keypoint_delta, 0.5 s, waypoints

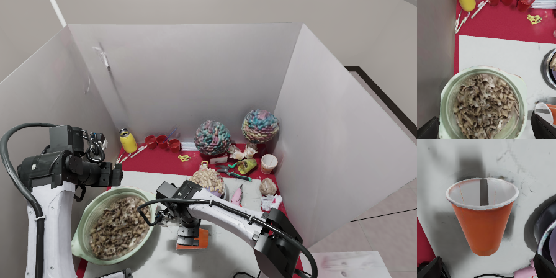R -47 746 229, 2 100 -1, 6 1 100, 92. L -310 554 325, -2 88 47, 100 2 2, 92. Camera 861, 1 76 65, 100 -1 0

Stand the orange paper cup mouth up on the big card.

R495560495493499499491500499
